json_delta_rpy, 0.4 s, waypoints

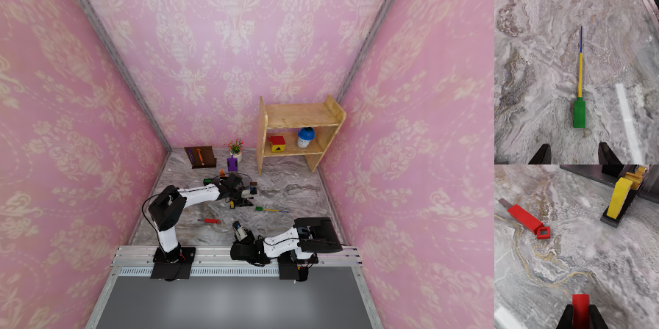R 103 -5 56, 67 46 -58, 56 -83 0, 13. L 256 -82 92, -5 -75 -66, -100 4 2, 41. Camera -111 -54 898, 62 0 -79, 0 -100 0

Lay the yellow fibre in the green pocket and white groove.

{"right": {"position": {"x": -0.1, "y": -0.3, "z": -0.5}, "rotation": {"roll": 0.6, "pitch": 0.1, "yaw": 0.0}, "grip": 0.09}, "left": {"position": {"x": -7.8, "y": -13.1, "z": -13.9}, "rotation": {"roll": -2.8, "pitch": -1.2, "yaw": -3.4}, "grip": 0.45}}
